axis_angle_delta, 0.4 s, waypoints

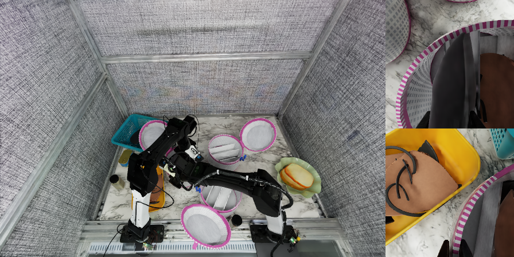R 233 173 124, 28 56 -78, 90 -44 1, 8. L 338 90 147, -4 -16 -99, -71 70 -8, 36. Camera -104 47 903, 64 2 -77, 0 -100 -2

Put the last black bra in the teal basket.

right position: 0.2 -0.1 0.0; rotation: -0.09 0.40 -0.91 0.6; gripper: 0.0
left position: 3.2 1.8 13.2; rotation: -0.34 -0.84 0.42 24.0; gripper: 0.0
